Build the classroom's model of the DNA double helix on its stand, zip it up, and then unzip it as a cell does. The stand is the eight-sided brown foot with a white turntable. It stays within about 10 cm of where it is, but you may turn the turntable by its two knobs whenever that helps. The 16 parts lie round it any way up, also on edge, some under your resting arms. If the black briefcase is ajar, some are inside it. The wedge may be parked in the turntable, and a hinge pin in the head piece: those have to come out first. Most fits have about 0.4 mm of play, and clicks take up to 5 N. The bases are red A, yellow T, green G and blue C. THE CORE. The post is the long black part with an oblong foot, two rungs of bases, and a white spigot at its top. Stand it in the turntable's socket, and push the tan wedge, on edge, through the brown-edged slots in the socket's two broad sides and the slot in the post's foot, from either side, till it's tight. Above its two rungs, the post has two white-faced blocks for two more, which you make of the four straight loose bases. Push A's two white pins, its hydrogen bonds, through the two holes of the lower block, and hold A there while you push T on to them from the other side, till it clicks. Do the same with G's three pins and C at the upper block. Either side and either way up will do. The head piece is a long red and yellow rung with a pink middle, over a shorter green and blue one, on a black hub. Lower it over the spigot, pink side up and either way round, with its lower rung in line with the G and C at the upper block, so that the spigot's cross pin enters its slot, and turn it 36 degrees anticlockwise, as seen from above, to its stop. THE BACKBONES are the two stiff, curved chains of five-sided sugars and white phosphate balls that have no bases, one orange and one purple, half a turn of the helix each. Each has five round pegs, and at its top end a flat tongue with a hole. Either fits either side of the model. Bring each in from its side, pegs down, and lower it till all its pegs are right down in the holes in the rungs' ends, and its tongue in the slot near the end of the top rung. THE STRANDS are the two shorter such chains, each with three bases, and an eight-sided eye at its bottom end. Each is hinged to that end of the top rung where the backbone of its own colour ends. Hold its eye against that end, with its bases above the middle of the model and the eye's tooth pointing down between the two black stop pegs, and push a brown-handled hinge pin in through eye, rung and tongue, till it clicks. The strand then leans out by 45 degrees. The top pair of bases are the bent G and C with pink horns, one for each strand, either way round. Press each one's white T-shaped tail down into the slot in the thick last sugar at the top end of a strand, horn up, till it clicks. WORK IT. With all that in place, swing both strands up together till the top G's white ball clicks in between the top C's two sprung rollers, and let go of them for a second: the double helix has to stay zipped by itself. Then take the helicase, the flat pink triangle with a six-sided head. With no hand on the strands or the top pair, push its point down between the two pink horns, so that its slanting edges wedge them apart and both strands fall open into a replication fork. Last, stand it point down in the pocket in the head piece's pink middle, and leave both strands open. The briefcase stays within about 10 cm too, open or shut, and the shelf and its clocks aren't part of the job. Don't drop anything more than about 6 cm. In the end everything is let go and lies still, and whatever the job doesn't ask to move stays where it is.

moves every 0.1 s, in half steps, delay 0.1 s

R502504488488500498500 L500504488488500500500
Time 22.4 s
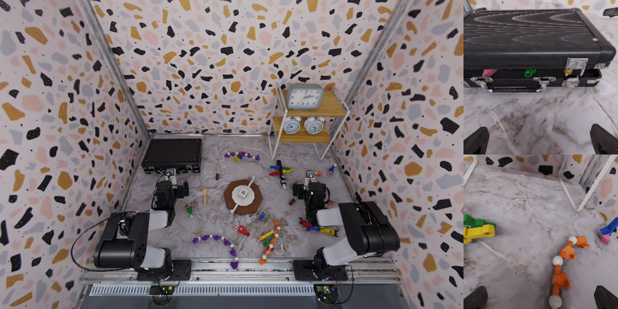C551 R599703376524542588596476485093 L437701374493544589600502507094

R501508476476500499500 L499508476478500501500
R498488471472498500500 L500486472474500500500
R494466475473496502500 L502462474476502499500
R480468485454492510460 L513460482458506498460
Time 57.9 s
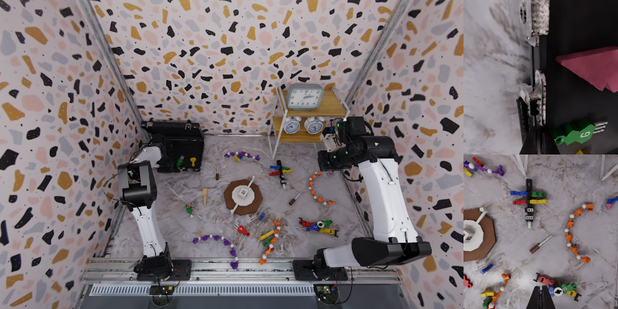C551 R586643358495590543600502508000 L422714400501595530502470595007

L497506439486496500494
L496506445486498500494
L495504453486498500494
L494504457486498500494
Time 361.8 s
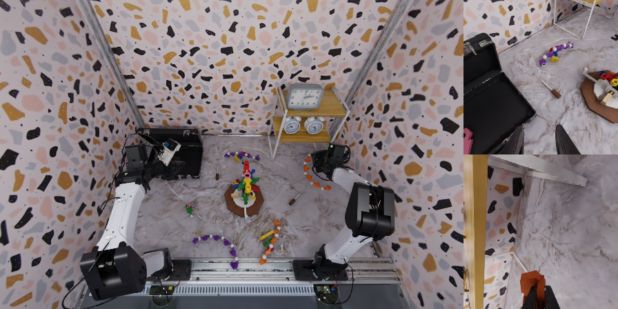C551 R608686406501559581525578443006 L455656372555548568576504435031

R401386526540464502495 L626438607537522469500
R402388518538464501495 L639444585533524466500
R405386513540464500495 L646446570531526466500
R402382504542462500495 L649460548527528468500
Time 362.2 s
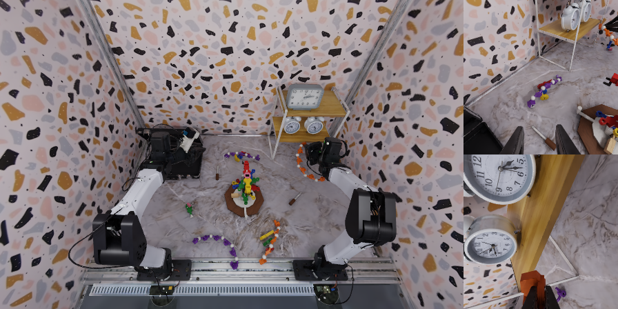C551 R592669409484542589532588464006 L479653389573529562564502424031

R399378500542462500495 L647470533521528469500
R391368488546458501495 L625484518514524476500
R384358479551456499495 L604492507509518479500
R380346464557454500495 L576492503508512485500
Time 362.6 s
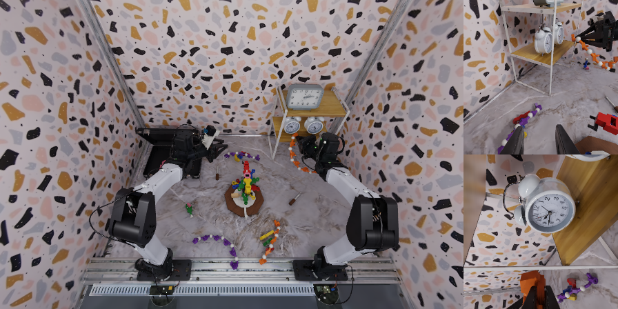C551 R578656408469527591535592484006 L498653392583518552553499415031

R375338456563452501495 L563492501508510487500
R366342462569450500495 L538490501505506491500
R359348471573448500495 L522490503505502495500
R348382488571450500495 L512490504
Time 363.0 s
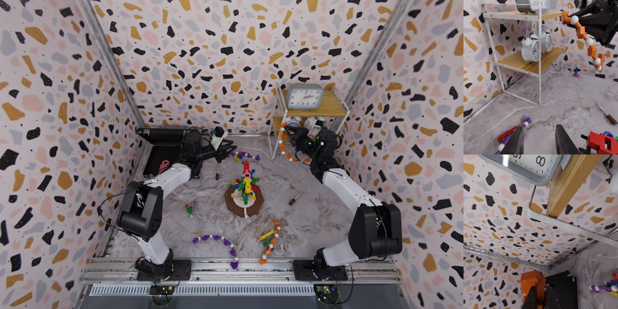C551 R556631402445498583533591524006 L507654392587513547548498412031

R342422503566450502495 L510492503
R345474508554454502495 L510496501
R352500505546458501495 L510498501
R372508494538464501495 L508498501
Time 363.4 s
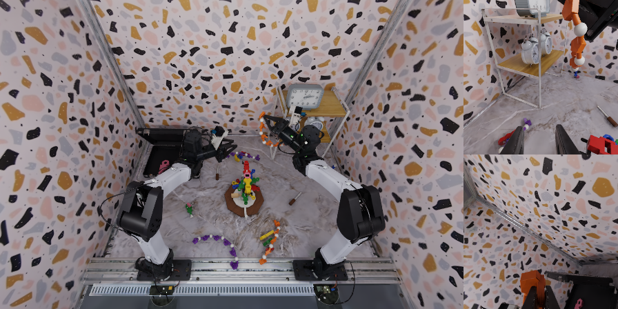C551 R530625404426478564521582553006 L507653392587512547547499412031

R385504485536470503495 L504502503
R410504483530476502495 L499502506
R427510485524482503495 L499502506
R457512492516488500495
